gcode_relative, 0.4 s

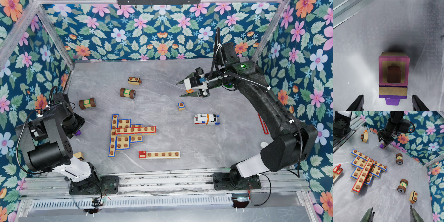R 272 -64 329, 1 90 -43, 84 23 50, 43. L 249 437 44, 10 21 -97, 87 -50 -2, 54. Camera -148 10 877, 51 -2 -86, -3 -100 1

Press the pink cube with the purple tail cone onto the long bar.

T1 G91 G1 X0.0 Y0.0 Z0.3 A0.0 B0.0 C0.0 S42.1
T2 G91 G1 X3.6 Y3.7 Z-7.2 A0.8 B-0.4 C0.8 S53.6
